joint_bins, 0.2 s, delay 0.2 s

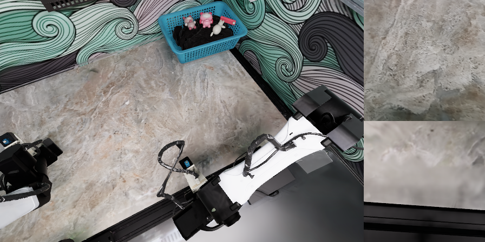R joints 98 86 47 -53 15 92, 13 -83 52, 28 -2 -96, 10 -99 5, 47. L joints 1 88 23 34 -13 -6, 369 354 70, 81 24 -53, 28 -96 -2, 94. Camera -39 4 700, 41 -20 -89, -44 -90 0

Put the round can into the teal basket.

77 116 132 125 124 97 10 128 128 128 128 128 128 255
